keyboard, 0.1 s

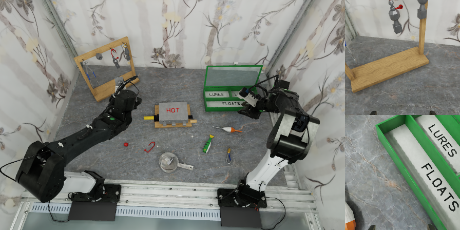R 351 795 533, -52 76 39, 51 -9 86, 44. L -208 691 535, -22 35 91, 98 7 20, 45. Camera 903, 1 85 53, 100 -1 0

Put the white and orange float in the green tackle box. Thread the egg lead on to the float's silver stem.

R> f5 s9 q3 L> a8 r5 w11 i1 q2 z5
